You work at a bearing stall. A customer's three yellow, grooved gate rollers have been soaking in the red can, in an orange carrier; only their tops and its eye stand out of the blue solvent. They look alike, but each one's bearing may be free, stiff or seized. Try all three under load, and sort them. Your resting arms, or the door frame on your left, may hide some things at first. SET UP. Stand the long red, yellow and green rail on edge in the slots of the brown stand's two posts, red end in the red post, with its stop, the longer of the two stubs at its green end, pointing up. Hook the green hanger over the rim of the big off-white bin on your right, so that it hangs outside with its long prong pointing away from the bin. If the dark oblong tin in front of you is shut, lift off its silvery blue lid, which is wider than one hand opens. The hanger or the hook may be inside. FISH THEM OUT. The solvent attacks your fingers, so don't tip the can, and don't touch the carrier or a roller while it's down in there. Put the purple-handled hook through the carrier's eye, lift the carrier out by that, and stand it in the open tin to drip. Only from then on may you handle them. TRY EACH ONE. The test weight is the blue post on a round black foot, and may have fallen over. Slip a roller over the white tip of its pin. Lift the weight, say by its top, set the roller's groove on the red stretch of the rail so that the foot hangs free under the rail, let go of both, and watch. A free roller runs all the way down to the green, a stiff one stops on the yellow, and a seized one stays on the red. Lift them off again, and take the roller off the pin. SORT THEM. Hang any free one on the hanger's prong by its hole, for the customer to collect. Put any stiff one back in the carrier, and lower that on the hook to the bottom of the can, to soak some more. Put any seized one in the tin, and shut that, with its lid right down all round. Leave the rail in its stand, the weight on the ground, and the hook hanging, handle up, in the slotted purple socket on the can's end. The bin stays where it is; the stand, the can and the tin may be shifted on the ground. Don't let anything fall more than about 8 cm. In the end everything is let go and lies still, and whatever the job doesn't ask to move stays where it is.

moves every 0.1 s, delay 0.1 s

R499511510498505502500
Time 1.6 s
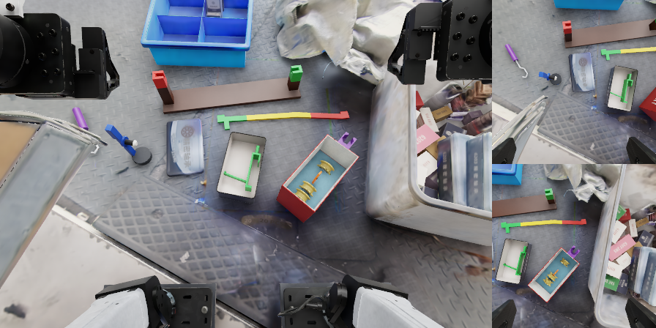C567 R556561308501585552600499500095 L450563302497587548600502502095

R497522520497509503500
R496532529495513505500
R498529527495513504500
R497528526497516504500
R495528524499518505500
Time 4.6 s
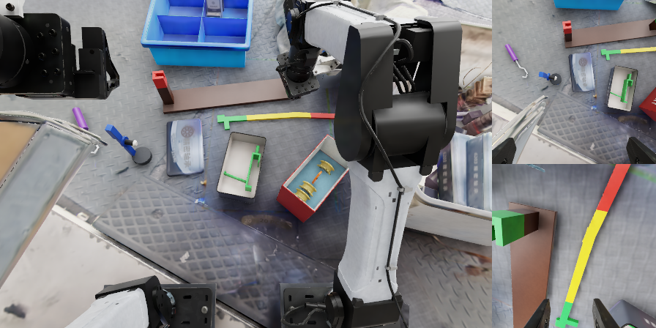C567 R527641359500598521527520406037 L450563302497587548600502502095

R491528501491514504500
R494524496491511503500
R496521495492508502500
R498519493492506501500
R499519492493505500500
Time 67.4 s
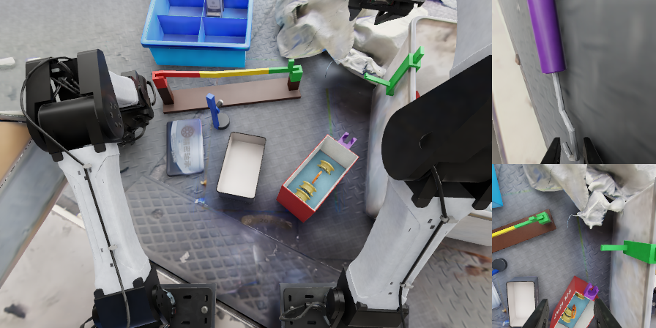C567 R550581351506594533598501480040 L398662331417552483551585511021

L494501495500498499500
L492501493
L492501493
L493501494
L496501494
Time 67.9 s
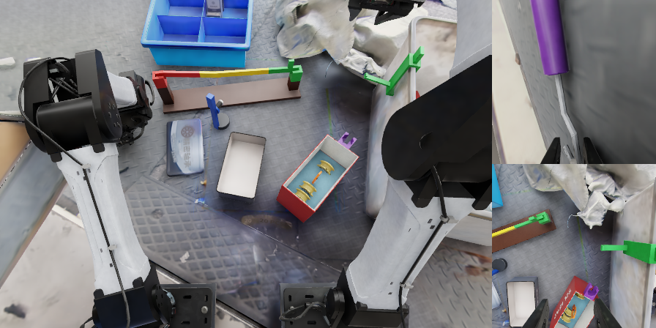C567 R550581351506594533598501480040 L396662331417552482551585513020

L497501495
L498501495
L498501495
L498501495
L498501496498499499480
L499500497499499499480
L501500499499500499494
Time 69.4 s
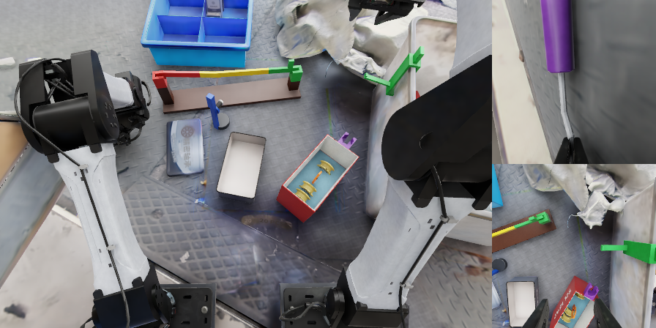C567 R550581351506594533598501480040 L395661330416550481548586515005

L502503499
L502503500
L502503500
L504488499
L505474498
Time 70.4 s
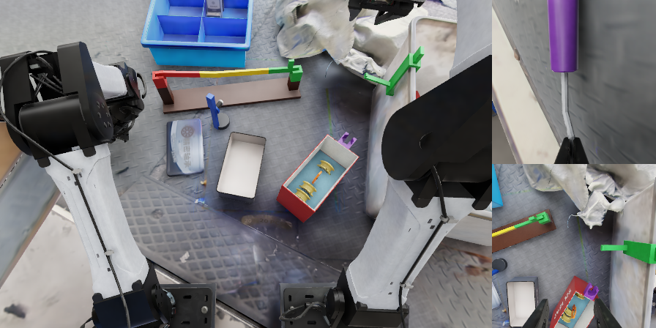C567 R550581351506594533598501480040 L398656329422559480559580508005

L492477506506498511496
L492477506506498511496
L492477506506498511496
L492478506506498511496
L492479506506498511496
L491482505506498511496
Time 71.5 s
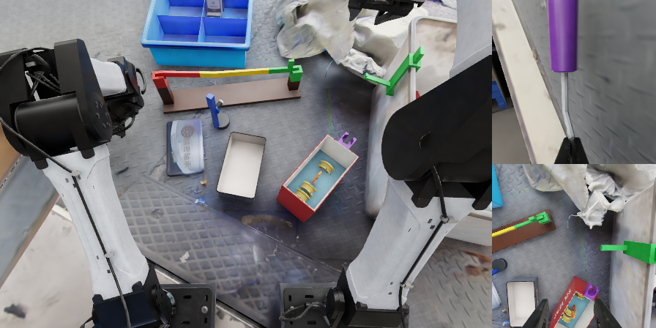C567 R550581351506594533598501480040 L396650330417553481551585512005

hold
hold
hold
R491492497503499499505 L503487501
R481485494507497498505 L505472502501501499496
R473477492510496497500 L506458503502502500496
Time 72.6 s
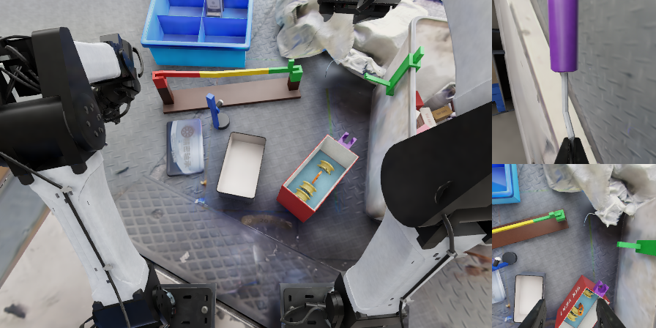C567 R537578346506591540599498490044 L401633331416552488550585517005

R466474491515496496500 L542494510516506492496
R470477492514497497500 L542498510516506492496
R468478494515497497500 L543498510518506492496
R467479495515498497500 L544497510520506492496
R468480496515498497500 L541496508519505492496
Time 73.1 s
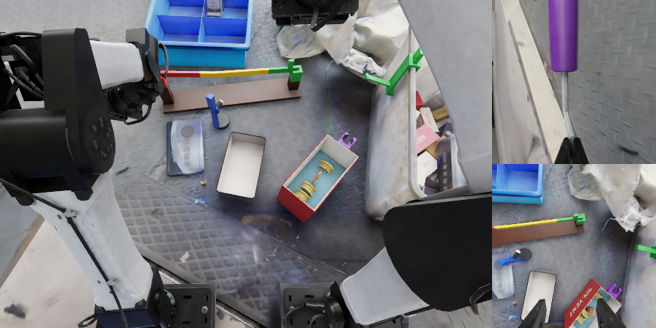C567 R519574340505586551600494501044 L418629333418557507557578527005

R466483499514498497500 L542494509520506492496
R467486501513498497500 L542493509521506492496
R468488502512498497500 L541494507520506492496
R480491500509500498500 L543493508520506492496
R492496499507503499500 L544492509521506492496
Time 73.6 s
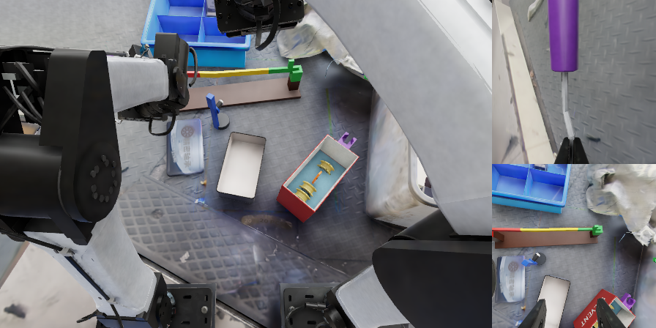C567 R502572338503580560599489510044 L434625334423557527563568538005

R501499499505504499500 L541493507519505493496
R505496500505504500500 L541491507520505493496
R506489501506504501500 L541489506521505493496
R504485502506503502500 L537490505519504494496
R504485501506503502500 L538488505520505495496
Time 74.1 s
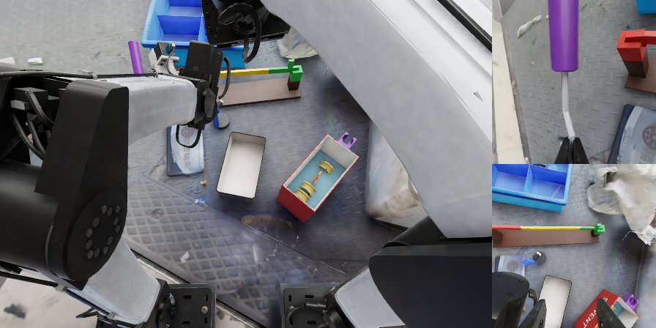C567 R502576337505580559599487508044 L449622334429555544570555545005

R504485501506502502500 L539487506521504495496
R504485501506502502500 L537488504519504495496
R504487500505502501500 L539486506520504494496
R503491500503501501500 L539485505521504494496
R501497500 L536486504520504494496
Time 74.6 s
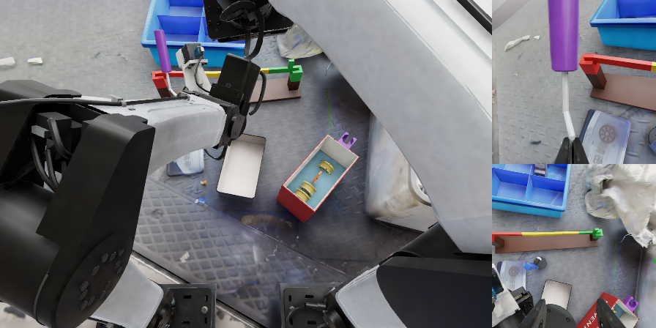C567 R503572337505577563599489506044 L465618335435547560576541550005

L539490504519505495496
L540494504518505496496
L537497504516504496496
L538498503516505497496
L538500502516505498496
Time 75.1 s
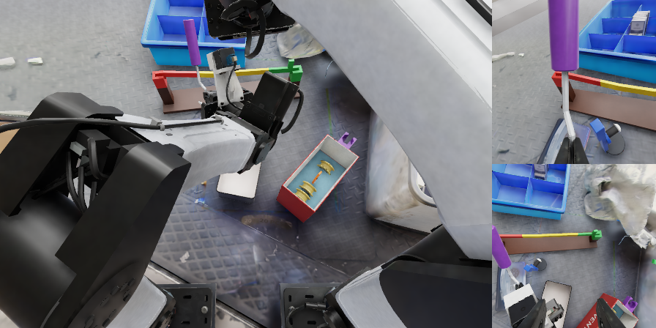C567 R503571337505577564599489506044 L481613335443535575582526550005

L536500501515505498496
L540498501516506498496
L538496502517505497496
L536497501516505497496
L524499502511503498496
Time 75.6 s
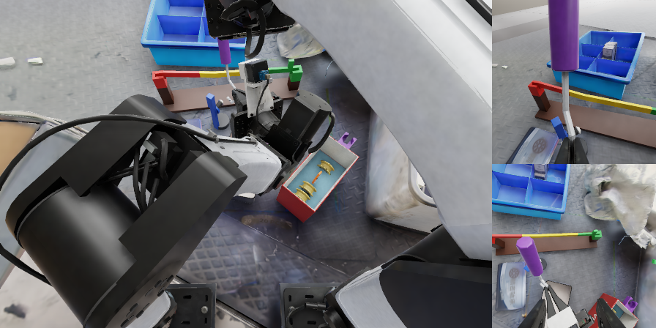C567 R503571337505577564599489506044 L498611335451519585587511547005

L519499502510503498496
L518499503509503498496
L519502502507503499496
L519504501506504500496
L517503502505504500496
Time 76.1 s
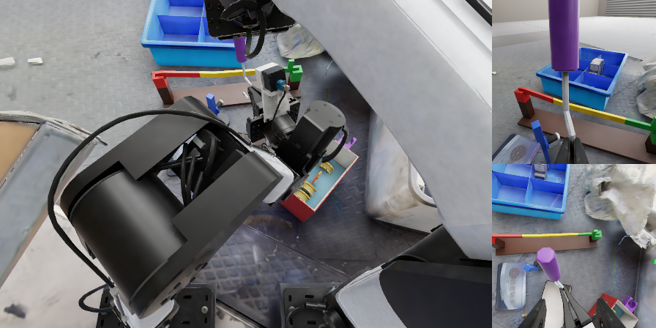C567 R503571337505577564599489506044 L504609335454509588588502547005

L515503503504504500496
L514503503503504500496
L515503503503504500496
L517504503503504500496
L515505504502504500496
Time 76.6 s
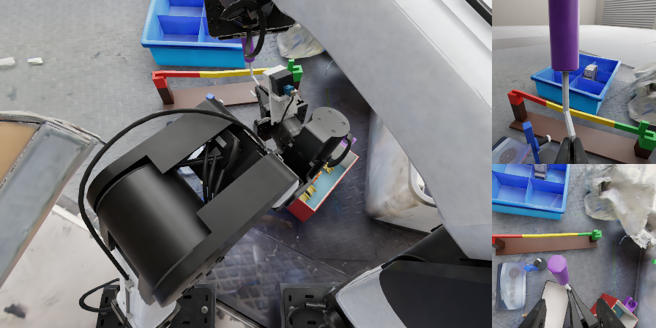C567 R503571337505577564599489506044 L508608335455505589589498545005

L513505504502504500496
L509504504502504500496
L509505504502504501496
L508507504501504502496
L508508503499503502496
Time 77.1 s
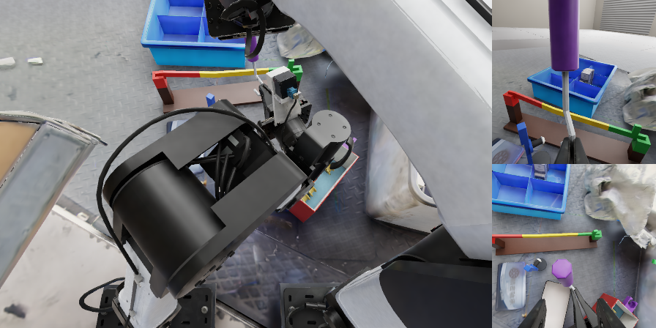C567 R503571337505577564599489506044 L509607335455502589589494545005

L507506503499503502496
L507502503500503501496
L505501503
L503502502
hold
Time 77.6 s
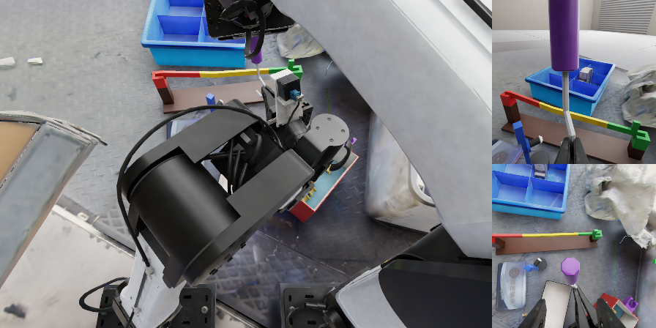C567 R503572337505577563599489506044 L510609336457502590590497543005

hold
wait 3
R500510511
R499520522498499500500
R497523524
R500520524
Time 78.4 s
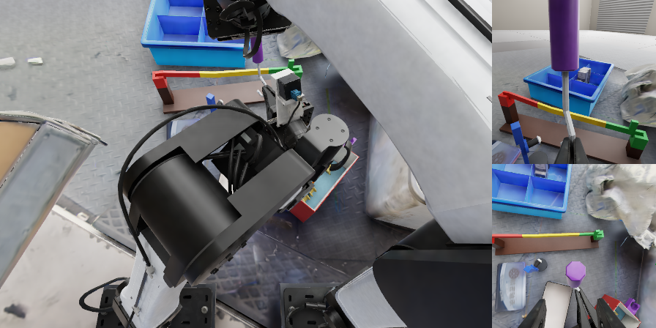C567 R502575340505578562599489506044 L510609336458502591590497543005

R500511520502499502500
R502506514504499503500
R504507510504499502500
R504506505503499501500
R503498502503499502500
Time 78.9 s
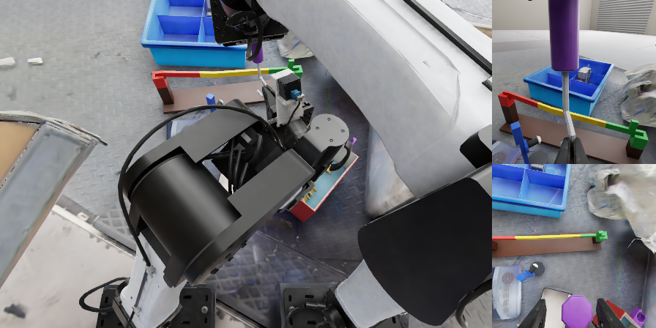C567 R503583345505580560599489507044 L510609336458502591590497543005

R501491502504500502500
R501489502504500502500
R502490501504500502500
R502490501504500502500
R502490500504500502464
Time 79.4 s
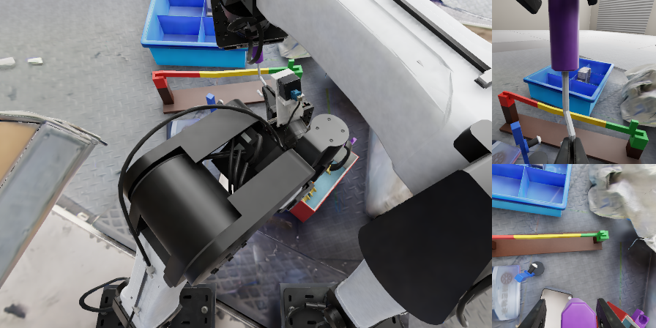C567 R503585346504580560599489507044 L510609336458502591590497543005

R502490500504500501464
R502490500503500501481
R500491500502500501490
R500492500502500501490
R499492500502500501490
R500493500 L501502500499501500532
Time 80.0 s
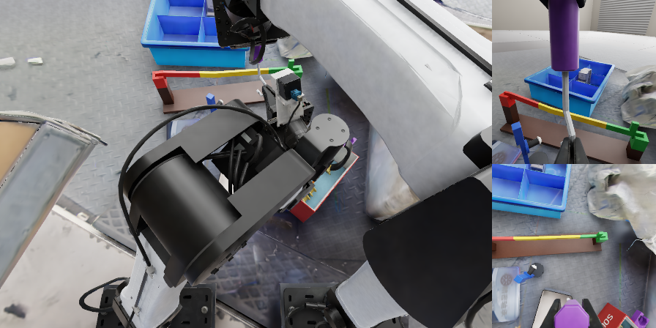C567 R504584346504579561599489507019 L510608336457502590590496543005

R500493500 L501502500499501500532
R499495501 L500502499499500500522
R499502502
R499507502 L498499499
R498508502 L498499499
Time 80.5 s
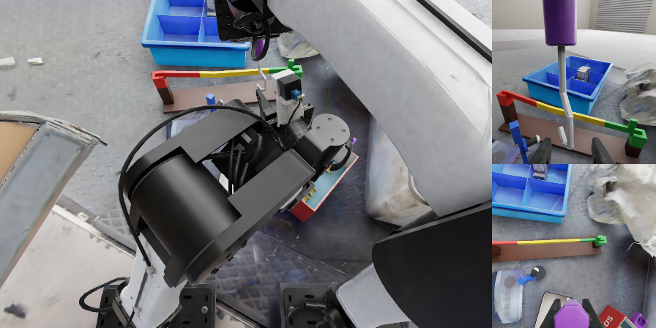C567 R504580345503577564599491507019 L511609336458503591591497542035

R499508502 L501497485
R499507502 L503496470
R499507502 L503495462
R499506501 L491494461496502498500
R500504500 L477496464492504497500
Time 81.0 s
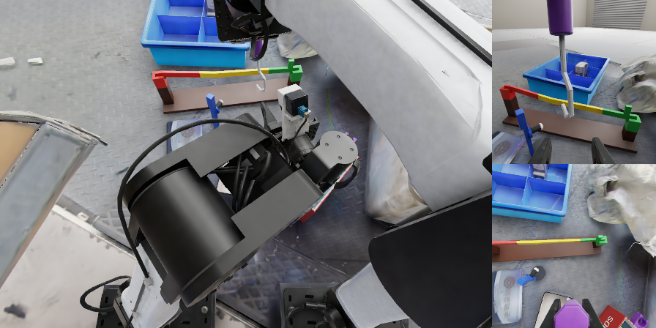C567 R504582346503578563599490507019 L514611326462504592593499538035

L470499468490506497500
L468501473487508497500
L466505476483510499500
L468504480483510500500
L463503484481512501500
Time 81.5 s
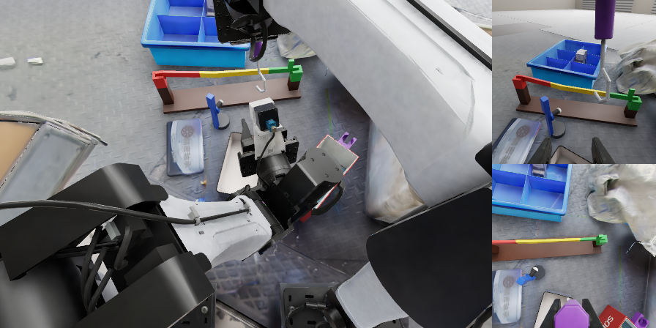C567 R504582346503578563599490507019 L503607316471517594595498530035

L461507486479515504500
L471510488482513505500
L473510491482515505500
L472514494480518506500
L473513495483515505500
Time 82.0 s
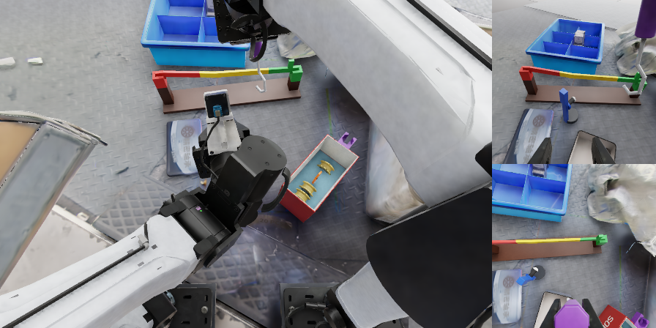C567 R504582346503578563599490507019 L488605313483535592598500519035

R510498489502500501490 L477506500484516504500
R521496478504500502490 L483506505482519504500
R527494472505500503490 L479501510483518503500
R530487471508500504490 L481492515486519500500
R527487474510499505490 L483492516487520499500
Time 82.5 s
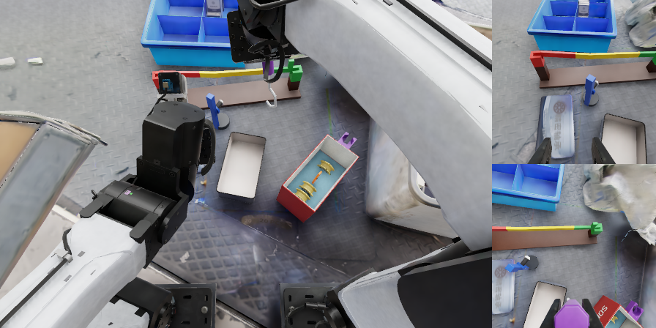C567 R510585339504579562599490506019 L473606315491554584600504508035

R526497472509499504490 L480496518486520500500
R517500481506498503490 L490498512489518500500
R517501481506498503490 L492497514491518500500
R518501479507498503490 L489495518492518500500
R525505471506499502490 L479492526492516500500
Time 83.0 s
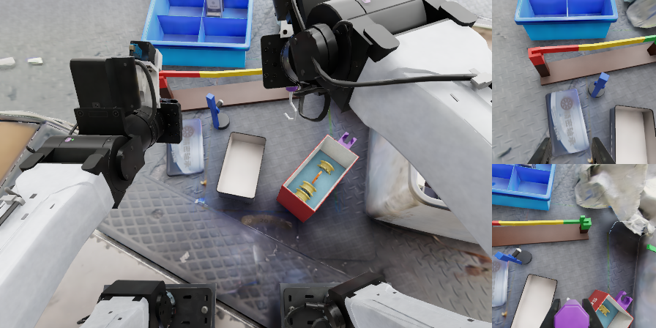C567 R520585328502575567600493505019 L462605322504568573600502494035

R519500477506499502490 L483492521494514501500
R518499479507498503490 L492491514498512501500
R519504477506498502490 L497491507500509500500
R523509470505498502490 L494490508501506500500
R517504477505498502490 L493490509502504500500
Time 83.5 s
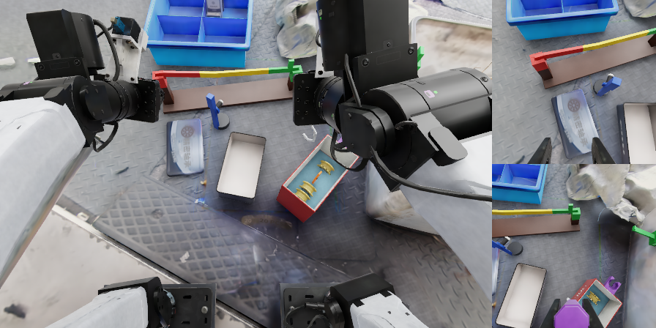C567 R531588317501572570600495504019 L455604328511574567599500484035

R515505477505497502490 L495490509502503501500
R516510475503497501490 L496491507502503501500
R520516469502497501490 L496491507503503501500
R516512474501497501490 L495491507503502501500
R513520484502496501490 L497492506503502500500
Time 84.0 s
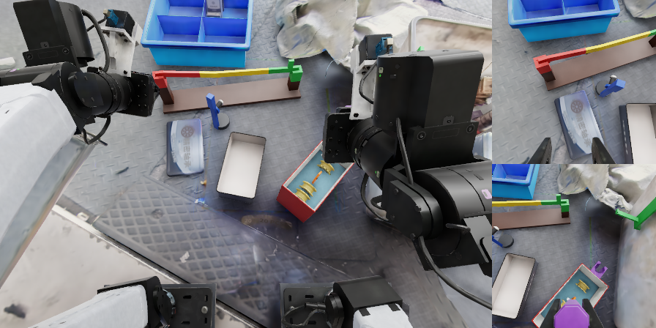C567 R541590306502568573600496502019 L453603330512574566598500482035

R509528492502495501490 L498492506503502500500
R506529497502495501490 L499493505503502500500
R500521501503495500490 L498493505503502501500
R496511505505495500490 L498493505503502501500
R496511505505497500490 L499493505503502501500
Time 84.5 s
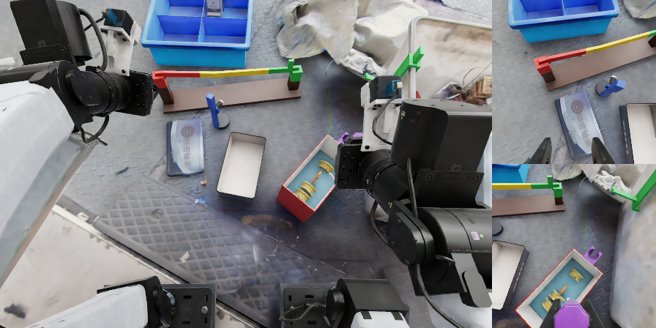C567 R546601302501569572600496502019 L453603330513574566598500481035

R497511504504498501490 L499495504
R498509504503498501490 L500497502
R499507504503498501490 L500499502
R499507504503498501490
R499508502503499501490
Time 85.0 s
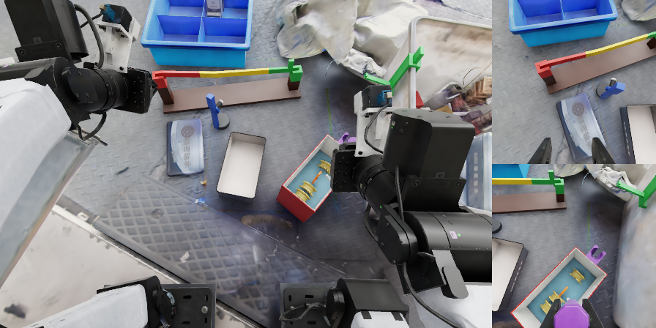C567 R546605302500569572600497503019 L453601331513573567598501480035

R498508502503499501490
R498507501
R499504502
R499501502
R499500502
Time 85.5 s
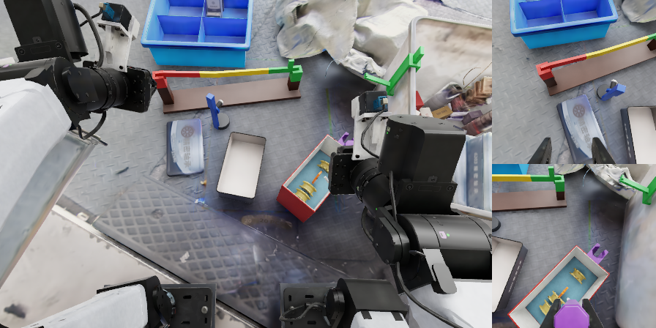C567 R545608302499569572600497504019 L453601332513572568598501480035

hold
hold
hold
hold
hold
